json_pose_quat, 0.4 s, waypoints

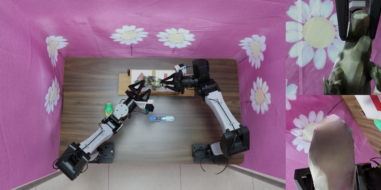R 329 -45 227, 2 95 -33, -55 -26 -79, 21. L 312 41 220, 76 -64 -8, -40 -38 -83, 75. Camera 82 57 1314, 17 0 -99, 0 -100 0
{"right": {"position": [0.329, -0.045, 0.227], "rotation": [0.558, -0.778, 0.240, 0.160], "gripper": 0.021}, "left": {"position": [0.312, 0.041, 0.220], "rotation": [0.098, -0.488, 0.550, -0.671], "gripper": 0.075}}

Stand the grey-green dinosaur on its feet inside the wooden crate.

{"right": {"position": [0.321, -0.081, 0.226], "rotation": [0.551, -0.799, 0.235, 0.059], "gripper": 0.000}, "left": {"position": [0.279, 0.085, 0.207], "rotation": [0.088, -0.554, 0.533, -0.634]}}
